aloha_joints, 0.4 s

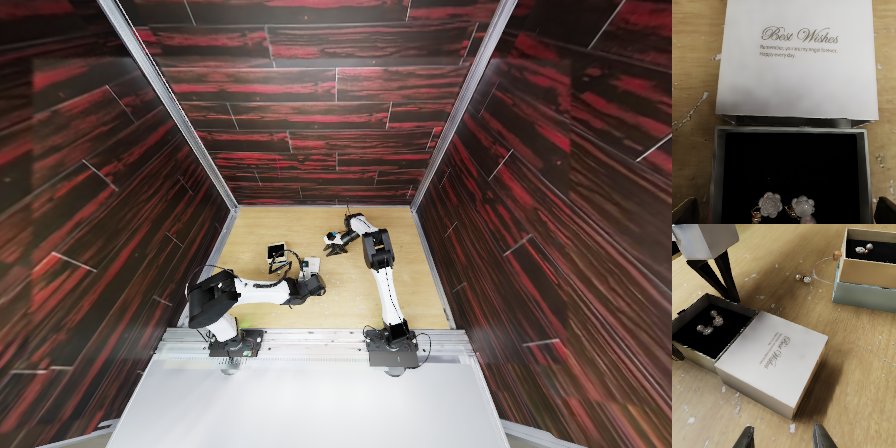R joints 16 143 113 -79 -63 -111, 364 -42 79, -39 82 -43, 90 43 -1, 33. L joints -64 100 48 -18 -32 -57, 230 44 31, 60 -2 -80, -2 -100 1, 93. Camera -110 -93 893, 63 1 -78, 0 -100 -1
[-1.116, 1.746, 0.833, -0.316, -0.562, -0.999, 0.99, 0.285, 2.491, 1.964, -1.379, -1.105, -1.936, 0.35]

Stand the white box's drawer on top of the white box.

[-1.104, 1.777, 0.843, -0.317, -0.516, -0.972, 1.00, 0.274, 2.483, 1.985, -1.438, -1.140, -1.958, 0.34]
